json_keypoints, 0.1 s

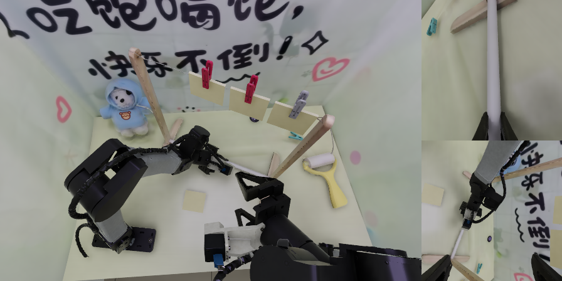R 113 -25 353, 63 50 -59, 64 10 76, 89. L 291 -2 21, 13 -75 -65, -84 26 -47, 14. Camera 46 29 754, 41 4 -91, 9 -100 0
{"right": {"points": [37.3, -84.9, 424.3, 77.9, -29.9, 311.6, 147.7, -19.1, 394.8]}, "left": {"points": [274.7, 87.8, 99.0, 276.6, 2.1, 13.3, 305.0, -6.6, 29.4]}}

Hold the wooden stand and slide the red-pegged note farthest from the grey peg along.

{"right": {"points": [41.3, -32.1, 426.5, 129.4, 15.5, 341.1, 160.9, 20.0, 444.5]}, "left": {"points": [270.5, 89.2, 94.4, 274.3, 3.4, 10.0, 291.3, -2.3, 18.8]}}
